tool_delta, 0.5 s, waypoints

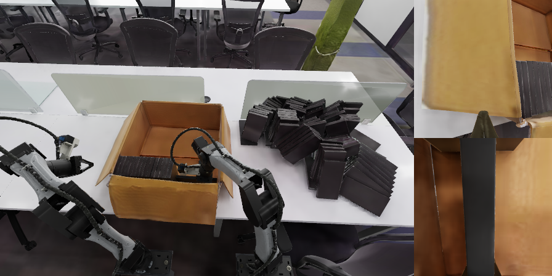R -23 807 401, -23 97 0, 8 2 100, 15. L -451 659 393, 40 73 55, 90 -44 -7, 0. Camera 890, 0 78 63, 100 -1 0

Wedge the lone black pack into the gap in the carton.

R497498503499500500485 L500500501500500500500
